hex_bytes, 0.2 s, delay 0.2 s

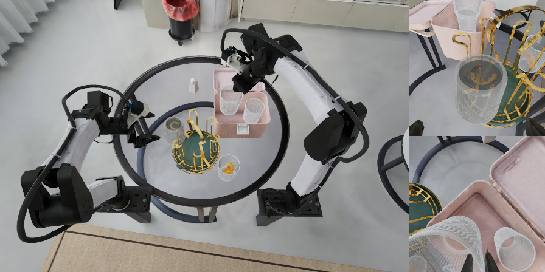R 118 598 528, -31 91 28, 68 0 73, 10. L -171 657 404, 87 43 25, 27 -1 -96, 91. Camera 833, 1 87 49, 100 -1 0

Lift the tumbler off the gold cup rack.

7767F99318257F6807FFF80780792A80981E80801F
